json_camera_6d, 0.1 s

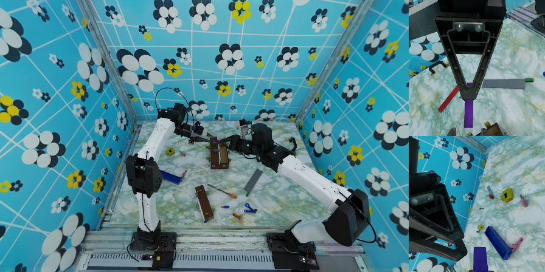R 81 27 745, -81 -14 57, 52 30 80, 10. L 28 13 752, 93 34 14, -31 93 -19, 19. Camera 883, -1 -64 -77
{"right": {"position": [0.081, 0.027, 0.745], "rotation": [0.281, -0.945, 0.169, 0.519, 0.298, 0.801], "gripper": 0.010}, "left": {"position": [0.028, 0.013, 0.752], "rotation": [0.198, -0.131, -0.972, -0.308, 0.933, -0.188], "gripper": 0.019}}

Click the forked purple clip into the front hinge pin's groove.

{"right": {"position": [0.081, 0.027, 0.745], "rotation": [0.281, -0.945, 0.169, 0.519, 0.298, 0.801], "gripper": 0.000}, "left": {"position": [0.039, 0.016, 0.759], "rotation": [0.241, -0.145, -0.960, -0.323, 0.920, -0.220], "gripper": 0.020}}
